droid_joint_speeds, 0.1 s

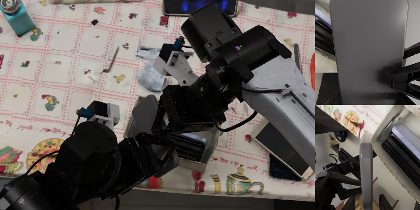R joints 31 92 79 -69 -39 15, 211 25 183, -23 60 -77, 24 -73 -64, 31. L joints -40 42 34 -34 14 -71, 170 37 165, 41 -65 -64, 23 -61 76, 66. Camera 2 -2 861, 35 5 -94, 2 -100 -5

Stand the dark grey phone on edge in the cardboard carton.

[0.01, -0.02, -0.02, 0.03, 0.03, 0.02, 0.72, 0.00, 0.00, 0.00, 0.00, 0.00, 0.00, 0.74]
